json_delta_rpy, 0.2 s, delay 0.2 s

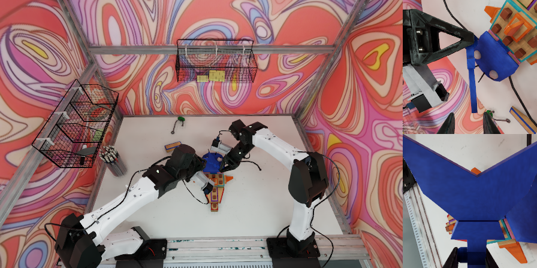R 286 -33 144, -27 56 -78, 77 -37 -53, 25. L 274 59 215, 58 -53 -62, -28 59 -76, 30. Camera -116 69 891, 63 -1 -78, -1 -100 0

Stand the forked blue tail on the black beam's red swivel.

{"right": {"position": {"x": 0.0, "y": -0.7, "z": -0.2}, "rotation": {"roll": -0.2, "pitch": 0.1, "yaw": 0.0}, "grip": 0.00}, "left": {"grip": 0.32}}
